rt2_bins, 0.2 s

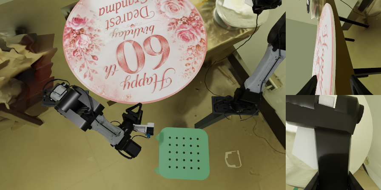R 450 -495 383, 24 -4 -97, 0 -100 4, 42. L -40 45 264, 84 -48 -27, -34 -8 -94, 55. Camera -259 25 1187, 30 1 -95, 5 -100 0

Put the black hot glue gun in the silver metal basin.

0 128 128 128 128 128 128 255 128 128 128 128 128 129 108
